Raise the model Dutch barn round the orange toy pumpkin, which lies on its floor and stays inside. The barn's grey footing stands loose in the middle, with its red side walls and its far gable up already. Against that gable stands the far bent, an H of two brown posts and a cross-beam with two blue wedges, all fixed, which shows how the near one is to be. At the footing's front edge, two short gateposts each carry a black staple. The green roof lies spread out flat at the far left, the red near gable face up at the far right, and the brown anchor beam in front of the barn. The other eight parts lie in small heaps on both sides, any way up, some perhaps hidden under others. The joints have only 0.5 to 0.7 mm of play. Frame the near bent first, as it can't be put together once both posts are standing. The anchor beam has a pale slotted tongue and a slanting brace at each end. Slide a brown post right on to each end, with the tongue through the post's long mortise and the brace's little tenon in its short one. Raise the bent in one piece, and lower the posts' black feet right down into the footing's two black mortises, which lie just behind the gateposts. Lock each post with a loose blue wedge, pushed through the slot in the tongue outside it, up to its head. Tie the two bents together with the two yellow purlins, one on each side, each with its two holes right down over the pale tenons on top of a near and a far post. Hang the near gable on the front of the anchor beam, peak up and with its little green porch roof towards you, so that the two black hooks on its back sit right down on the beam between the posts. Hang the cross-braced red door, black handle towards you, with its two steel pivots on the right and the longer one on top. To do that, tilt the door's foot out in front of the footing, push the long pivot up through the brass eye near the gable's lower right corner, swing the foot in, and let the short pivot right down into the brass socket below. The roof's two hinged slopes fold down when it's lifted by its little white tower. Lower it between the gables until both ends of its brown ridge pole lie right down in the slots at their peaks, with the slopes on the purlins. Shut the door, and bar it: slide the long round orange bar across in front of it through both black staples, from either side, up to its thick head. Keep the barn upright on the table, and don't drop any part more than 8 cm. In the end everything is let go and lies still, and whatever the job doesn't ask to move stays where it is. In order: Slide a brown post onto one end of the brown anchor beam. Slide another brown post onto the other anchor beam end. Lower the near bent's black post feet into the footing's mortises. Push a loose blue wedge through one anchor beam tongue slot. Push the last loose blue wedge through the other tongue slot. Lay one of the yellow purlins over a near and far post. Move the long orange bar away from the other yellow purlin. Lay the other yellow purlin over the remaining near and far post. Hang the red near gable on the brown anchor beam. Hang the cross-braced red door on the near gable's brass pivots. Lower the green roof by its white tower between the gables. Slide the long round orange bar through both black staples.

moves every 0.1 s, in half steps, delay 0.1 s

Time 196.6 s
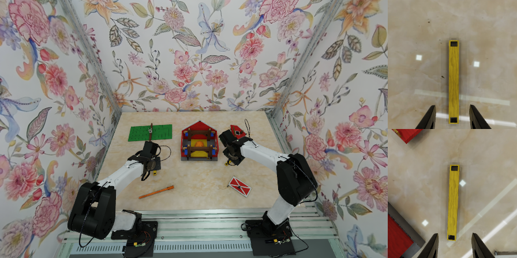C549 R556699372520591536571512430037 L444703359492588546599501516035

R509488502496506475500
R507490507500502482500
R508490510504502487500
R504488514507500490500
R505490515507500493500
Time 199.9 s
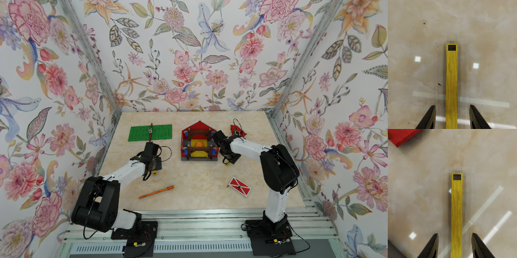C549 R557707377533588533569501428037 L444707362492588547599500516035

R509530502 L497526506
R507526501 L497526503
R504526498 L497526503
R504526496 L497524503
R503528497 L497524503
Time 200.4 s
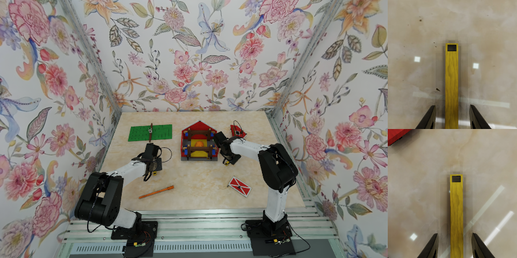C549 R558710378534588533568502427037 L444711363492588547599500516035

R503528494497500500500 L499524499497502500500
R500528492 L500526494
R500522492 L500522494
R501518490 L500516494
R501514493 L501512496
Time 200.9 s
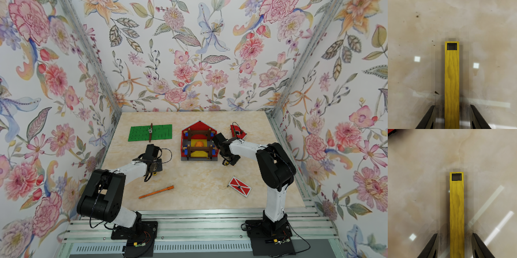C549 R558713378534588533568501427037 L444714363492588547599500515035

R502514491 L501512496
R502512491 L501512496
R502512491 L500512494
R503510494 L500510494
R500506497 L500506497
